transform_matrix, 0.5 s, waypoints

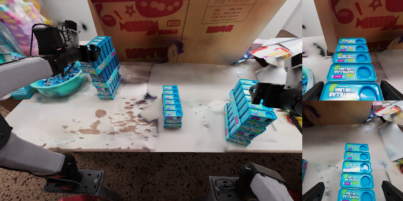R 243 -370 265, 86 -14 -49, -16 -99 1, 92. L 477 320 298, 95 -17 -24, -17 -98 0, 91. Camera -81 -3 564, 67 5 -74, 5 -100 -3
right matrix: 0.489 -0.156 0.858 0.243 -0.065 -0.988 -0.143 -0.370 0.870 0.014 -0.493 0.265; gripper: 0.092
left matrix: 0.241 -0.174 0.955 0.477 -0.040 -0.985 -0.169 0.320 0.970 0.003 -0.244 0.298; gripper: 0.091

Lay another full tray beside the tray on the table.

right matrix: 0.232 -0.202 0.951 0.233 -0.045 -0.979 -0.197 -0.375 0.972 0.003 -0.237 0.255
left matrix: 0.326 -0.187 0.927 0.471 -0.050 -0.982 -0.180 0.324 0.944 0.012 -0.330 0.254; gripper: 0.092
